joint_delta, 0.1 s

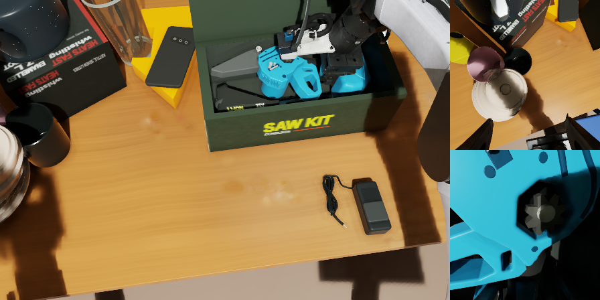R joints 13 139 127 -63 -10 -84, 512 -151 74, 20 24 -95, 96 12 24, 54. L joints 26 76 94 -86 17 35, 253 373 295, 45 -10 -89, -21 -98 1, 75. Camera -1 -1 711, 45 4 -89, 3 -100 -4

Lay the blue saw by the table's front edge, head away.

R501500496500502501501 L500500500500500500499
